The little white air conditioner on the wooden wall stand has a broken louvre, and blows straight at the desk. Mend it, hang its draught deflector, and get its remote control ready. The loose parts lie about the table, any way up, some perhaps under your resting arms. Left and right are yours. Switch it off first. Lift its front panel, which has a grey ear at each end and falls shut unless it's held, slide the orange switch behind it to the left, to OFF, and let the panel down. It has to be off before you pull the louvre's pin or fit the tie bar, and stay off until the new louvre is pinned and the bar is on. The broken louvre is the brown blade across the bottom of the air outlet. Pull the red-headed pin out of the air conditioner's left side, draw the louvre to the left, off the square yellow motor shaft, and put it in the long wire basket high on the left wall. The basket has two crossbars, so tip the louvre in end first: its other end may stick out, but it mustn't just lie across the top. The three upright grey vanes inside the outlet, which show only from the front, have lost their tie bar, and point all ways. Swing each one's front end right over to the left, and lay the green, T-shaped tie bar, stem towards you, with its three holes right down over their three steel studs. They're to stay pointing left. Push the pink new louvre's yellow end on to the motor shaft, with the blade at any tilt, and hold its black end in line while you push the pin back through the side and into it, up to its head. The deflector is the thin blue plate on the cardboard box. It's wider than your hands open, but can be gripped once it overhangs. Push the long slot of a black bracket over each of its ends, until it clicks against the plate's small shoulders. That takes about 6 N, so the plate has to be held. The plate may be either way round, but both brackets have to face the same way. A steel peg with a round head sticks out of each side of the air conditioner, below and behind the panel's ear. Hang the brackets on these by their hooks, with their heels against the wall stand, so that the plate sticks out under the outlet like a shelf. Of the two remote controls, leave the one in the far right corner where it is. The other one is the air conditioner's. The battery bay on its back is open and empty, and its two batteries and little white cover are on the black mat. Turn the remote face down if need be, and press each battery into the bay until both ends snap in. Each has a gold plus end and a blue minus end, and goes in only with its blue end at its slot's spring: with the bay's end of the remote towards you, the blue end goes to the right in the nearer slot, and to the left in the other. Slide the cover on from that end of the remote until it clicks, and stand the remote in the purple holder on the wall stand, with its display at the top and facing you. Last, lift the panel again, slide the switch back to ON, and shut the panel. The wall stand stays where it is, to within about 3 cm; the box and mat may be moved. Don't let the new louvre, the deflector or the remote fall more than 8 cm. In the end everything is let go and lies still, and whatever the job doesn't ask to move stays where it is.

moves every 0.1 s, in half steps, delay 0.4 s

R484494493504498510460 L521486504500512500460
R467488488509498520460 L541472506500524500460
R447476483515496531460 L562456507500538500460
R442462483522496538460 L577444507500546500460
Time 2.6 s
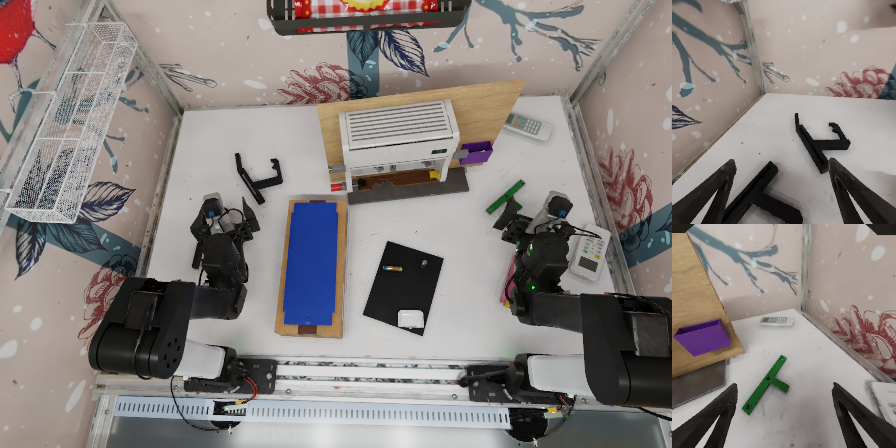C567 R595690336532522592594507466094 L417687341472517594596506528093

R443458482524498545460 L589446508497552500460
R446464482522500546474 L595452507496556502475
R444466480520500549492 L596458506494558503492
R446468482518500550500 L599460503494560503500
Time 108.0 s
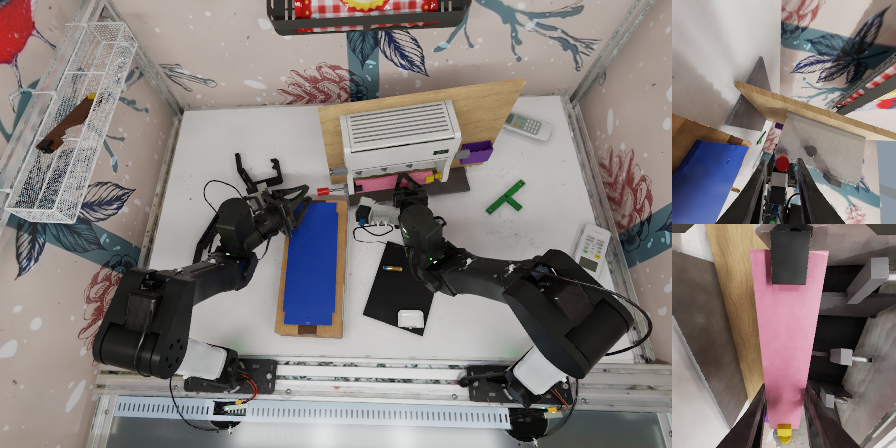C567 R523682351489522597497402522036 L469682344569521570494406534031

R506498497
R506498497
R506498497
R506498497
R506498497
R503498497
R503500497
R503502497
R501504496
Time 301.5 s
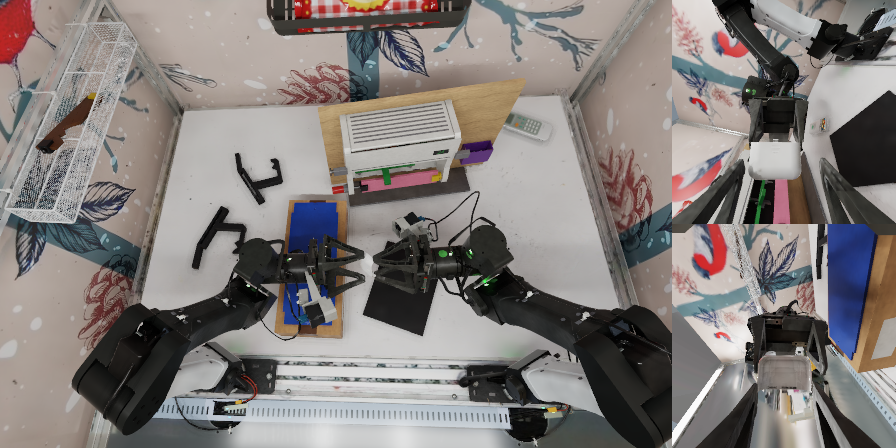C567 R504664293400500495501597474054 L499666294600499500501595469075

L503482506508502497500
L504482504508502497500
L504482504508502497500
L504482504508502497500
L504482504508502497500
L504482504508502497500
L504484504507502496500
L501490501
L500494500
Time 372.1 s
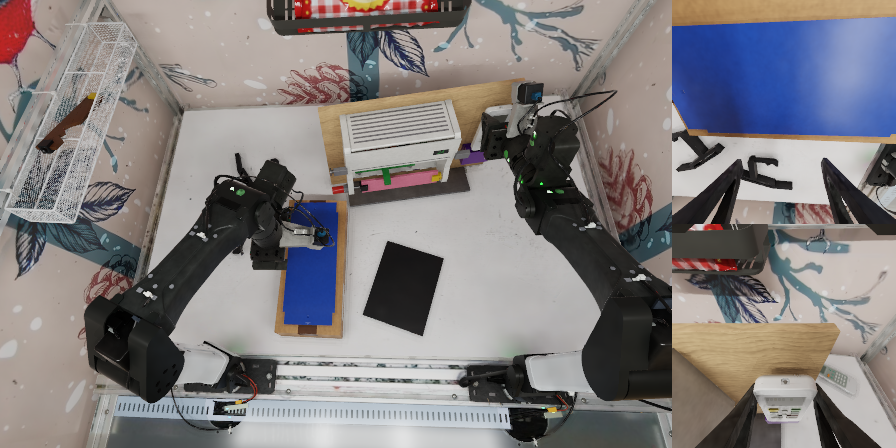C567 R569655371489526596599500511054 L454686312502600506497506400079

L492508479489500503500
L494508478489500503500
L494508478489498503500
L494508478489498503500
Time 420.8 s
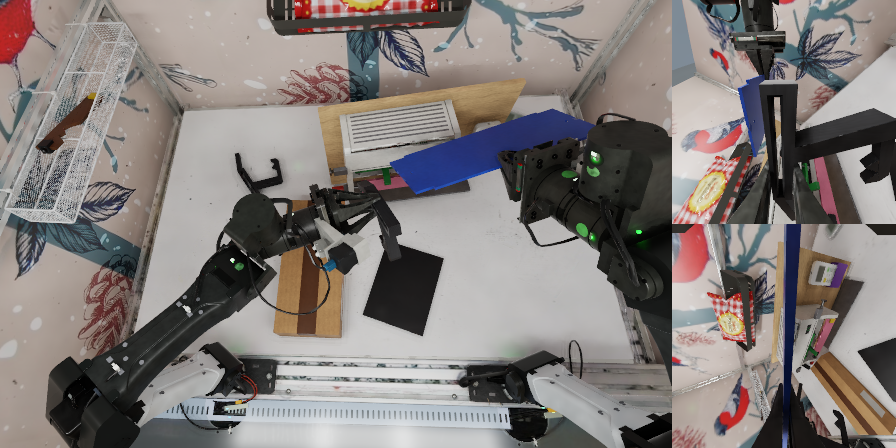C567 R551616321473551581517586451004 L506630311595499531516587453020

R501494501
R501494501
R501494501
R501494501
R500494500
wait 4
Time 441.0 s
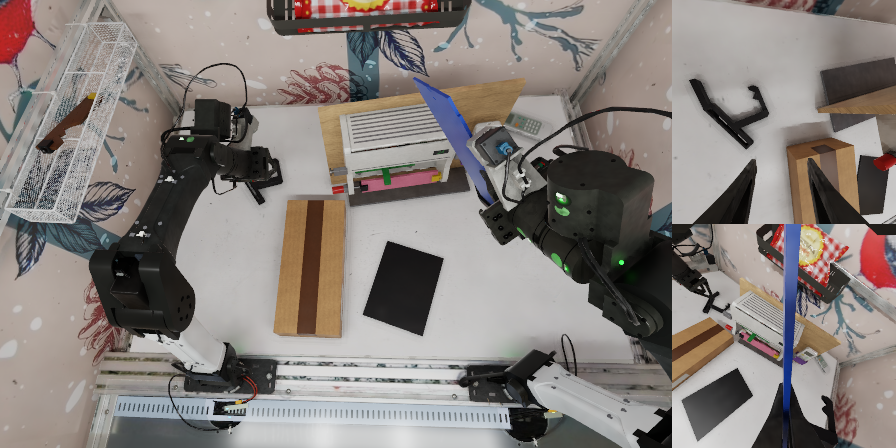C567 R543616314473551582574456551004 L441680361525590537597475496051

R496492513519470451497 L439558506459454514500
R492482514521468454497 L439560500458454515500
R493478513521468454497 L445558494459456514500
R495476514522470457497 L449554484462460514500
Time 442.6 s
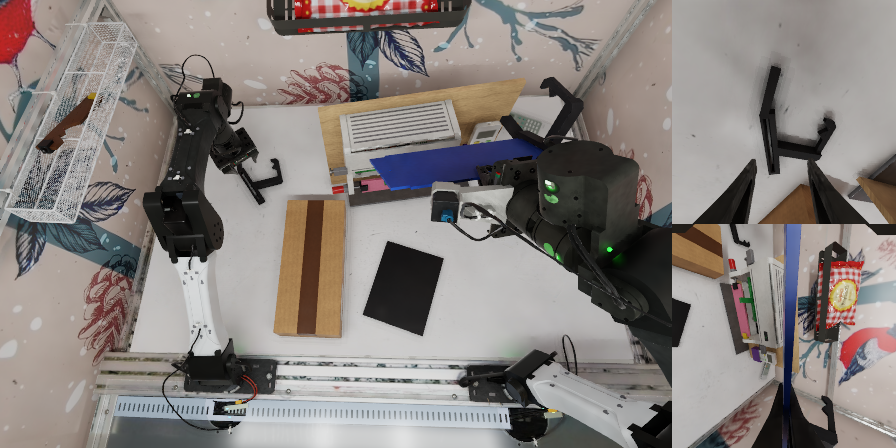C567 R543618317474553580499417555004 L424699372505600507584492554051

R493472510513490493497 L487516473486498509500
R492478509511492497497 L489514473487500507500
R490482507508494500497 L491510475487500507500
R490482507507494501497 L491512475487502507500
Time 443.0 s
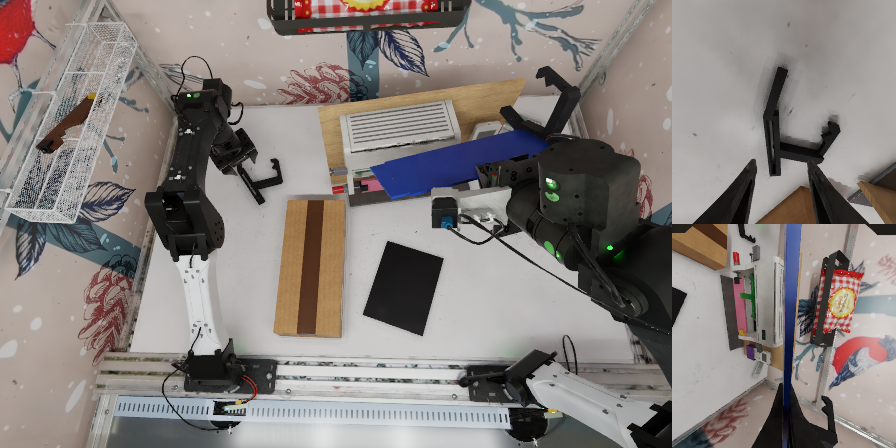C567 R543618317474553581488415552004 L423699372504600506583493556051

R493484507506496503497 L491512475487500507500
R493484507506496503497 L491512475487500507500
R492484509506496503497 L491512475487502507500
R490484507506496503497 L491512475487500507500
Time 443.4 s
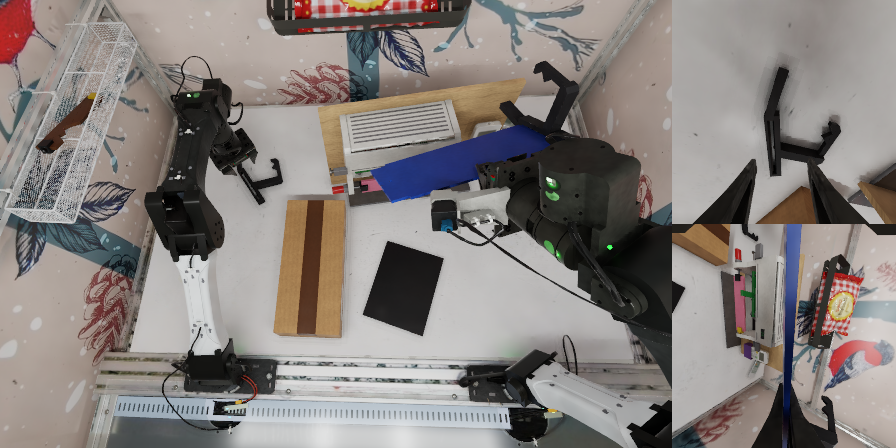C567 R543617317474553581485415551004 L423699372504600506583493556051

R490484507506496503497 L491512475487500507500
R492484509506496503497 L491512475487500507500
R495484509506496503497 L491512475487500507500
R493484507506496503497 L491512475487500507500
R490484507506496503497 L492510479489502506500
R493484507506496503497 L495510482490502504500
R493484507506496503497 L498510487492502503500
R493484507506496503497 L500510492
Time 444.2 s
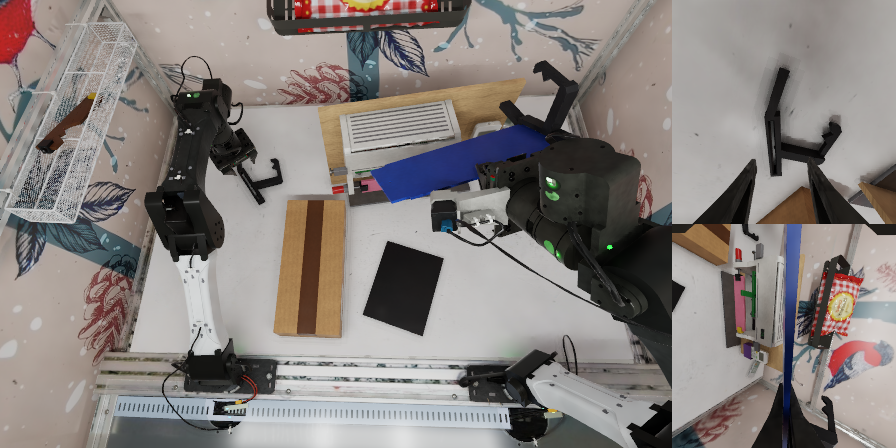C567 R543617317474553581484415551004 L422699372503600505583495556051

R492484509506496503497 L500508494
R492484509506496503497 L501506499
R493484507504498504497
R494484506504498504497
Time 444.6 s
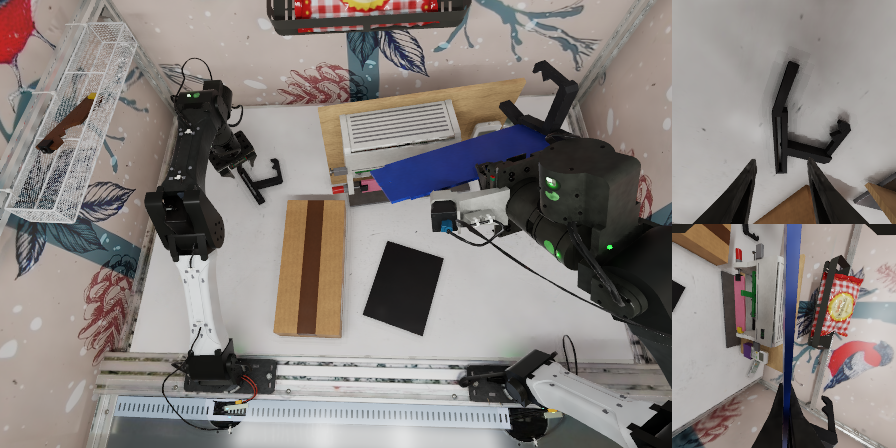C567 R543617317474553581484415551004 L422700370501600502583498556051

R494482506506498506497
R496482504506498506497
R496482504506498506497
R496484504506498503497
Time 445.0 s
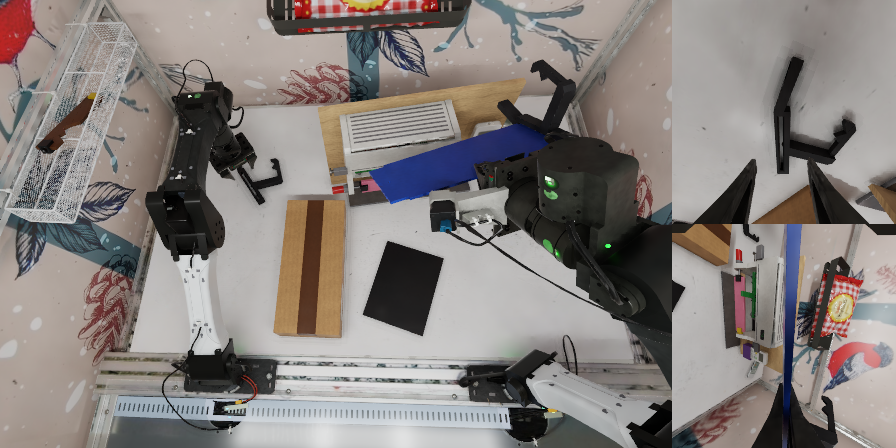C567 R542618318473553580484415550004 L422700369501600501583499556051

R496484504506498503497
R497484506506498503497
R497484506506498503497
R497484506504498504497 L503520500501500501494
R497484506504500504497 L504538501501502501494
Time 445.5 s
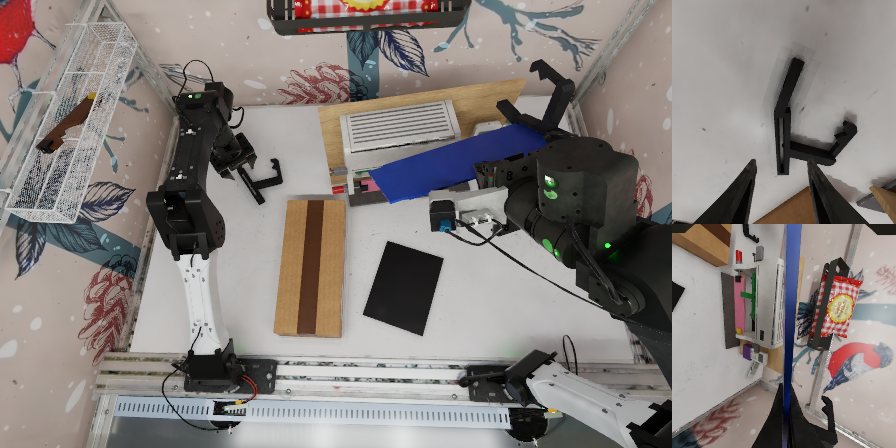C567 R542617318473553580484415550004 L421701370501600501583499556051

R497484506504500504497 L503540500
R497484506506500503497 L503524508507500501500
R497484506506500503497 L503514514511500500500
R499484504504500504497 L505508513510500501500
R499484504504500504497 L506502511510502501500
R499484504506500503497 L505494513511500500500
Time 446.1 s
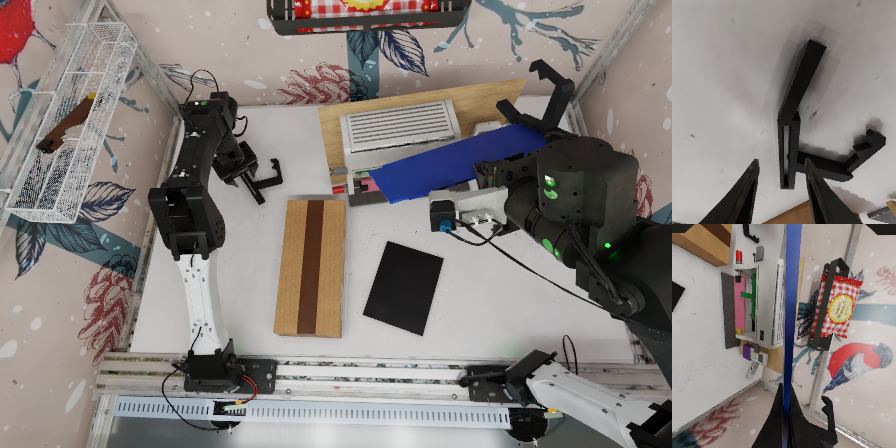C567 R542618318473553580484415550004 L421708368500600496583502556046

R497484506506500503497 L506496508508500500500
R497484506504500504497 L504494507508500500500
R499484504504500504497 L504498504506500500500
R499484504506500503497 L504502504506500500500
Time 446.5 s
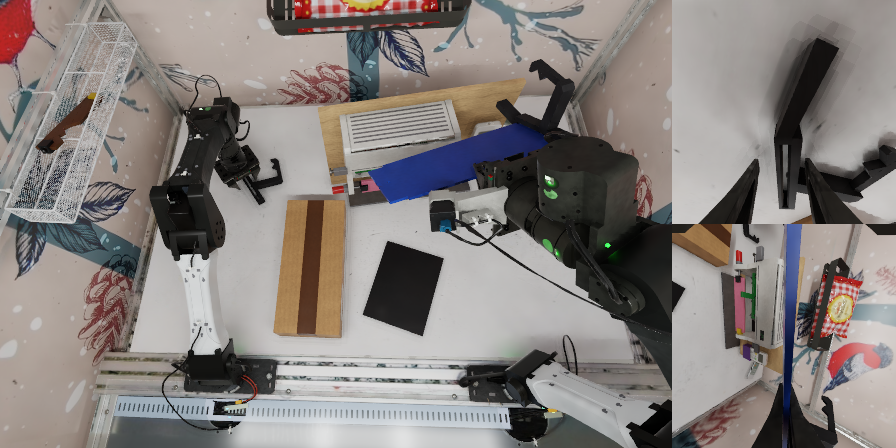C567 R542617318473553580484415550004 L421713369500600498583501556046

R499484504506500503497 L502500504
R497484506506500503497 L500500503
R499484504504500504497 L500500503
R499484504506500503497
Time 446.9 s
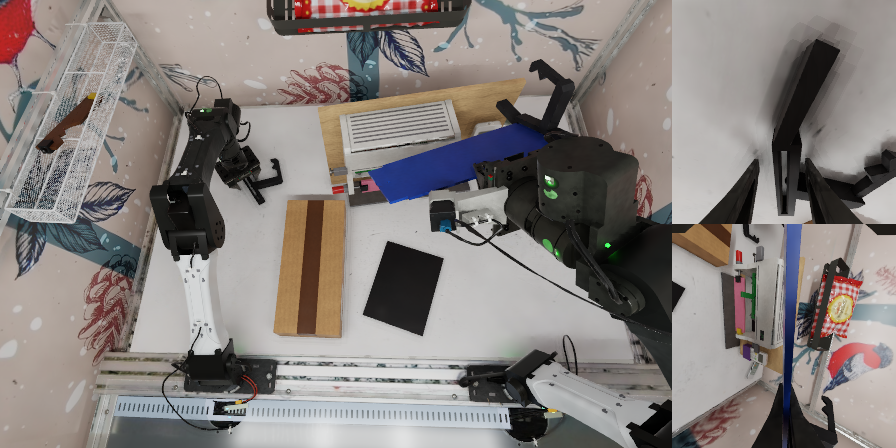C567 R542617318473553580484415550004 L421713369500600498583501556046

R499484504506500503497 L502500504
R499484504504500504497 L502500504
R499484504504500504497 L502500504
R499484504506500503497 L502500504
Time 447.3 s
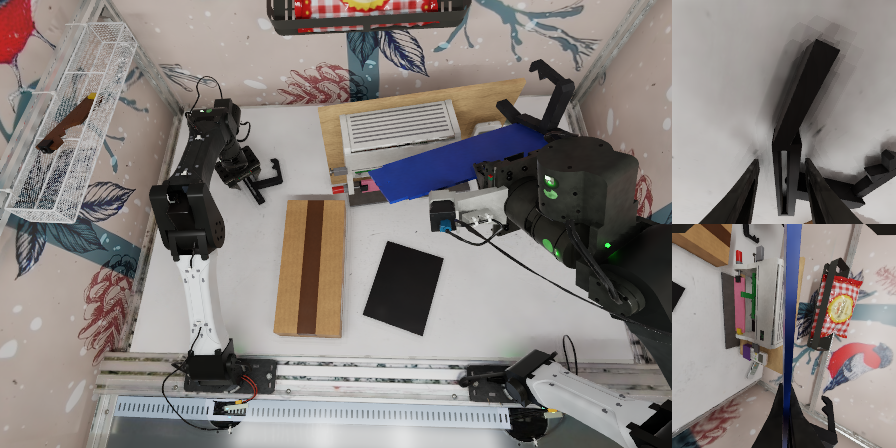C567 R542617318473553580484415550004 L421713369500600498583501556046

R497484506506500503497 L500500503
R497484506504500504497 L500500503
R499484504506500503497 L502500504
R499484504506500503497 L500500503
R499484504504500504497
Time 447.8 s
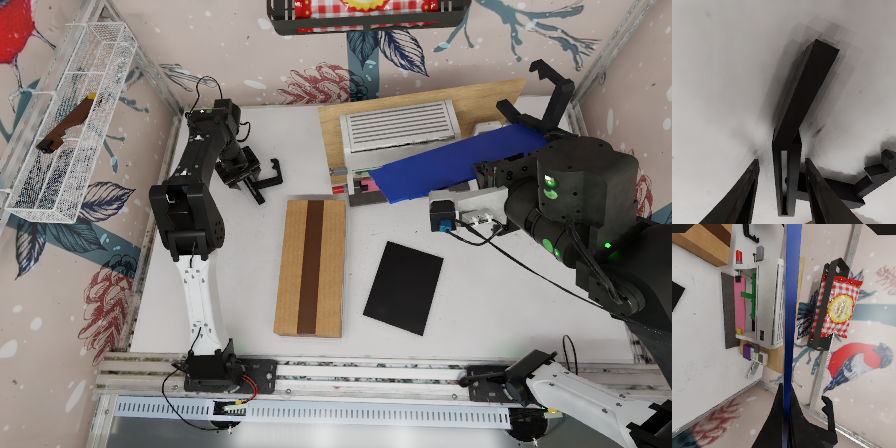C567 R542617318473553580484415550004 L421713369500600499583501556046

R499484504504500504497 L500498503
R499484504506500503497 L502498504
R499484504506500503497 L500500503503500500460
R499484504504500504497 L502498504503500500460
R499484504504500504497 L500498500500500500475
R497484506506500503497 L498500496499500501481
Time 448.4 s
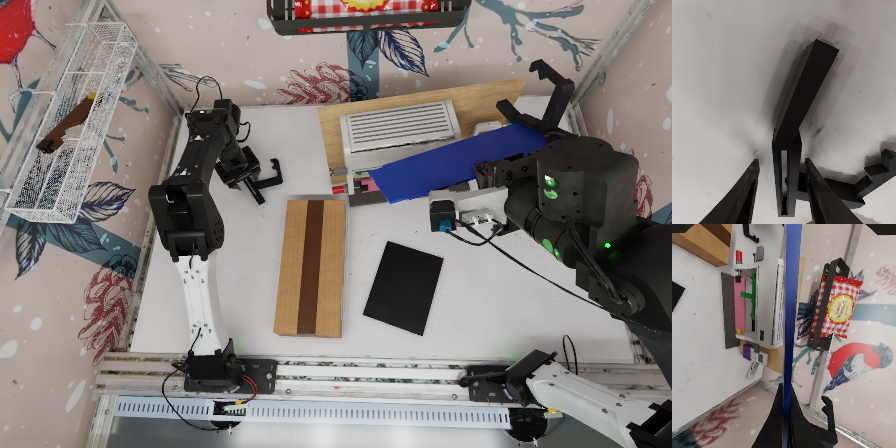C567 R542617318473553580484415550004 L421713369500600499583501556046

R497484506506500503497 L498498496499500501481
R499484504504500504497 L498498496499500501481
R499484504504500504497 L498498496
R499484504506500503497 L498498496
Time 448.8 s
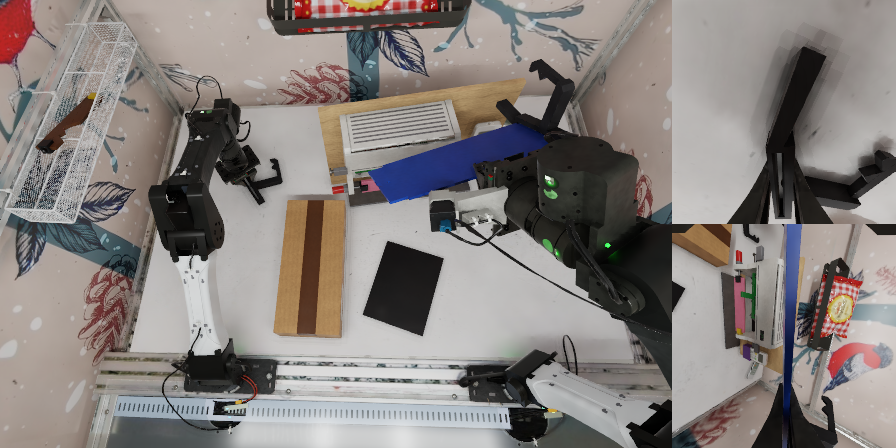C567 R542617318473553580484415550004 L421713370500600501583499556020

R497484506504500504497 L498498496
R499484504504500504497 L498498496
R499484504506500503497 L498498496
R499484504506500503497 L498500496
R497484506504500504497 L498500496
R499484504504500504497
R499484504504500504497 L498498496
R497484506506500503497 L498498496
R499484504506500503497
R499484504504500504497
R499484504504500504497
R499486518513498510497 L501470493501498499490
R502490532520494516497 L505444486503498497490
R503490549529490522497 L519422480511496494490
R499482557537486525497 L533400479522494488490
R489466558547480526497 L550386482536492482490
R482454557554478524497 L562384496547488476490
R480444542549478519497 L558408508545490476490
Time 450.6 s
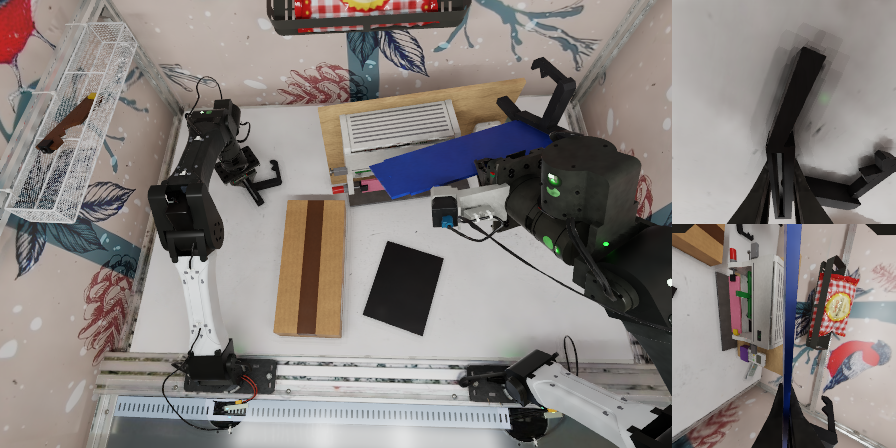C567 R544620321472549582488413548004 L421712367500600499583501556020

R480440539548478516497 L563418513546490472490
R484440537550480514497 L565424510546490469490
R487452531544482512497 L558432506540490469490
R488458524540484507497 L564414508543492466490
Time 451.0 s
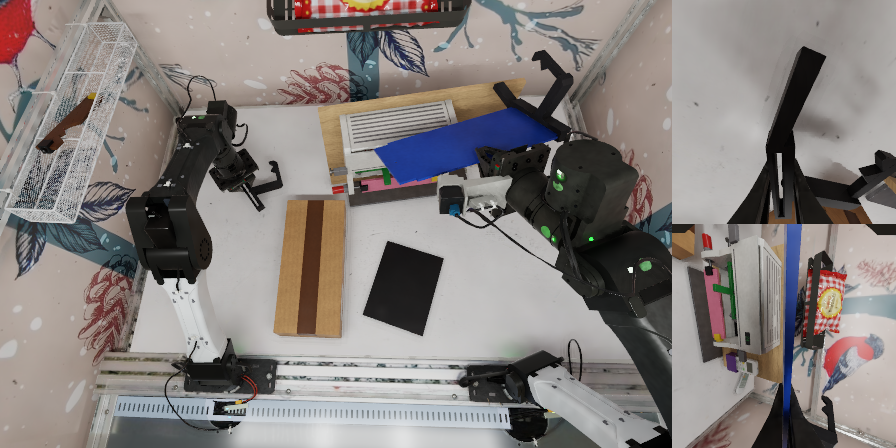C567 R545624330465535587494406535004 L427698358503599510581491558020

R488454522540484507497 L567406511549492463490
R489458517536486506497 L562416507543494466490
R489466514530488503497 L568410504544496462490
R488468510526490502497 L571406507546498461490
